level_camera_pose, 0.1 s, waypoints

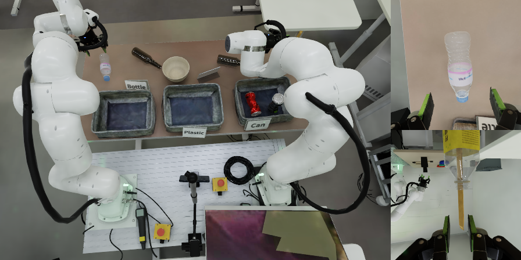R 450 856 800, 91 26 32, -33 0 95, 29. L -510 935 786, 0 100 -1, 97 1 25, 79. Camera 1070, 0 93 36, 100 0 0
R612714450591526532467500595029 L372734446500600499597501525079

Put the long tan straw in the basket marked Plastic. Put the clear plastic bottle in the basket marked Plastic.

R623718455591526532467500594030 L372751446500600500597500525080
